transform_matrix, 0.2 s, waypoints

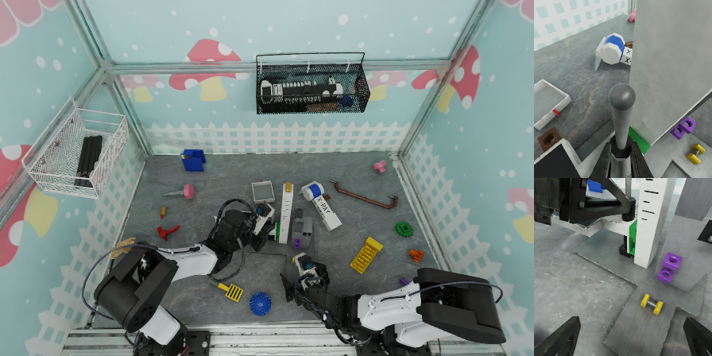R 186 -47 71, 82 40 -42, 44 -90 -1, 95. L 321 33 109, 58 -69 -43, -77 -64 -1, 19. Camera -121 48 892, 63 -1 -77, -1 -100 0
right matrix: 0.378 0.437 0.816 0.186 0.175 -0.899 0.401 -0.047 0.909 -0.009 -0.416 0.071; gripper: 0.095
left matrix: 0.268 -0.771 0.578 0.321 -0.336 -0.637 -0.693 0.033 0.903 -0.008 -0.430 0.109; gripper: 0.019

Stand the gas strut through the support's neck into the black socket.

right matrix: 0.378 0.437 0.816 0.186 0.174 -0.900 0.401 -0.047 0.909 -0.009 -0.416 0.071
left matrix: 0.276 -0.772 0.573 0.318 -0.343 -0.636 -0.692 0.034 0.898 -0.005 -0.440 0.106; gripper: 0.034
